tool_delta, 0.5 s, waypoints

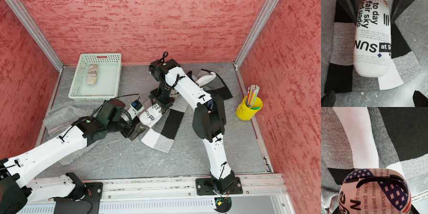R -6 735 423, -20 96 -18, 67 0 -74, 64. L -106 702 333, 50 75 43, 66 -1 -75, 94. Camera 868, 0 86 51, 100 0 0

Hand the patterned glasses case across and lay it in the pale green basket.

R500500500500500500494 L500499494501503499501
